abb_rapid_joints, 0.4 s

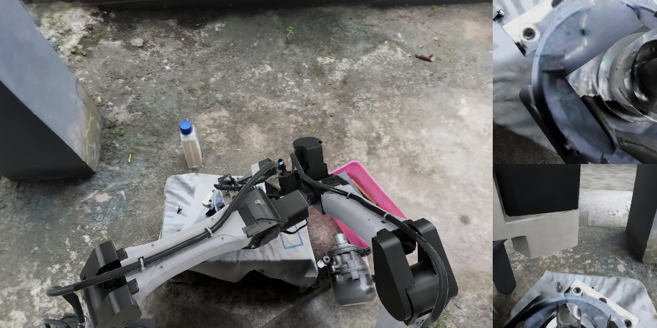R joints 23 112 70 2 -74 -38, 335 12 404, -19 97 -17, 98 19 0, 49. L joints -58 118 107 -81 -24 -89, 266 16 380, 35 23 -91, 52 -86 -1, 30. Camera 37 -3 1085, 49 1 -87, 6 -100 2
T_ROB_R: MoveAbsJ [23.5,112.4,70.3,2.1,-73.6,-38.2], vmax, fine, tool0;
T_ROB_R: g_MoveTo 48.5;
T_ROB_L: MoveAbsJ [-57.9,117.5,107.3,-80.8,-24.4,-88.9], vmax, fine, tool0;
T_ROB_L: g_MoveTo 30.2;

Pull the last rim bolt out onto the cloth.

T_ROB_R: g_MoveTo 5.1;
T_ROB_L: MoveAbsJ [-58.2,117.7,106.9,-80.2,-24.4,-88.2], vmax, fine, tool0;
T_ROB_L: g_MoveTo 30.4;
